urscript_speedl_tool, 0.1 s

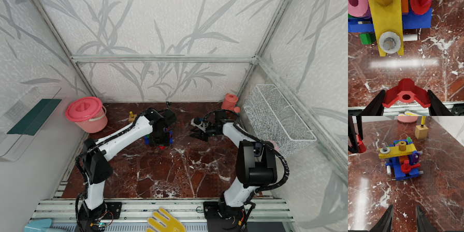R 107 665 418, -84 51 19, 22 0 98, 32. L -68 657 333, 5 100 2, 100 -5 -2, 53. Camera 797, 0 77 64, 100 0 0

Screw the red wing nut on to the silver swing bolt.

speedl(in_tool([0.000, 0.000, 0.000, 0.00, 0.00, 0.00]), a=5) # right
rq_move(169) # right
speedl(in_tool([0.038, 0.024, -0.029, -0.09, 0.04, -1.26]), a=5) # left
rq_move(141) # left
